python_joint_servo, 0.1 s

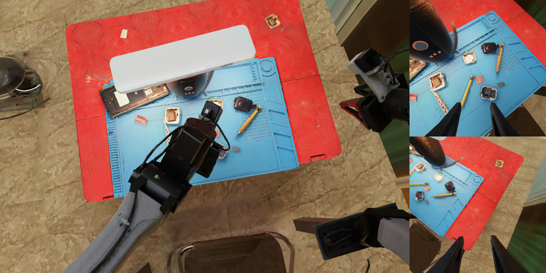R joints -18 68 57 -53 -25 -41, 283 -324 162, 51 29 -81, 48 -88 -2, 45. L joints -49 96 63 -21 -2 -6, 292 -4 93, 42 -41 -81, -67 -74 3, 47. Camera 140 37 817, 22 -6 -97, -27 -96 0
right.servo_j([-0.322, 1.182, 0.987, -0.917, -0.437, -0.710])
right.gripper.move(0.045)
left.servo_j([-0.847, 1.674, 1.104, -0.366, -0.034, -0.110])
left.gripper.move(0.047)

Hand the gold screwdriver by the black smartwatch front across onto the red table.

right.servo_j([-0.331, 1.175, 0.932, -0.854, -0.509, -0.801])
right.gripper.move(0.035)
left.servo_j([-0.918, 1.867, 1.237, -0.196, -0.009, -0.055])
left.gripper.move(0.037)
